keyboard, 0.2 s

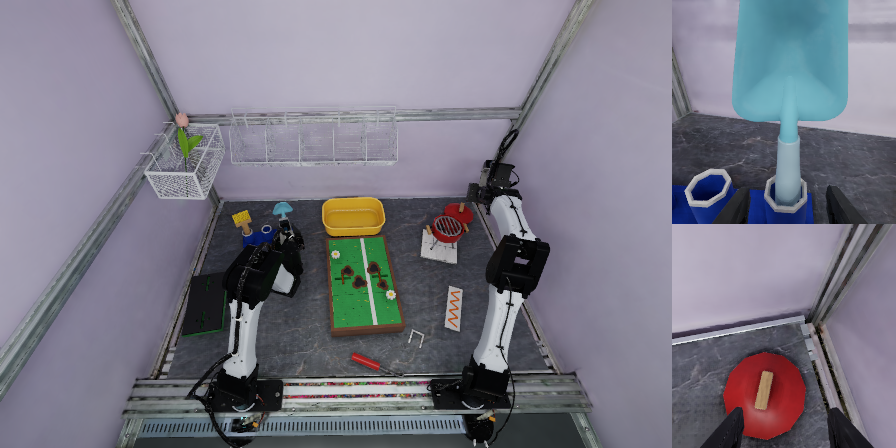R 524 723 744, 21 65 73, 97 -5 -23, 49. L -189 783 630, -27 2 96, 96 1 27, 47. Camera 877, -1 77 64, 100 1 0

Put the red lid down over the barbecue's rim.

R> a3 f15 w5 e1 j1
